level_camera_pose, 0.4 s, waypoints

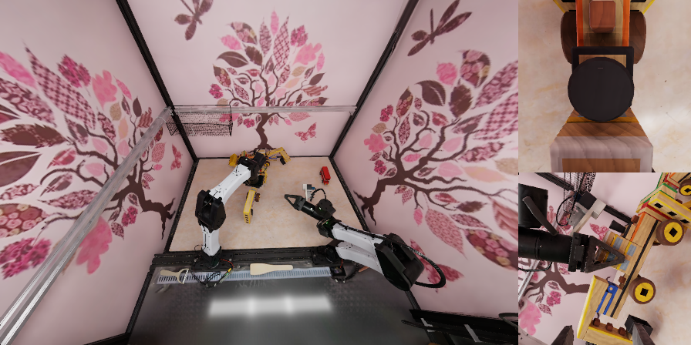R 151 667 391, -83 -1 55, 25 89 38, 42. L -24 700 491, 6 96 26, 98 0 -22, 31. Camera 871, 0 77 64, 100 0 0
R538667348417499555525589538042 L494675373506596526598500478031

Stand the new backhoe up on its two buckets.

R538667348417499555524589539042 L494678373506597526598500478000
